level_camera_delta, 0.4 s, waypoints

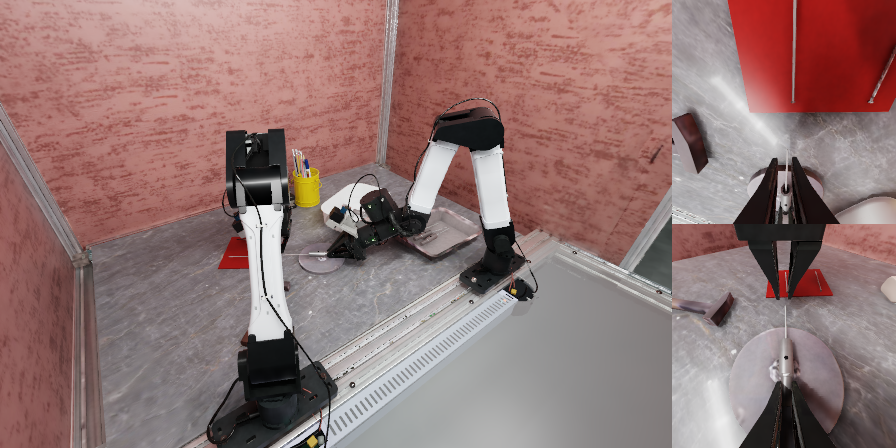R -12 538 675, -86 52 1, 2 0 100, 12. L -151 519 673, 1 100 -4, -1 4 100, 17. Camera 561, 0 55 84, 100 0 0

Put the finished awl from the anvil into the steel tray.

R511508498498501488514 L416458505502500519501
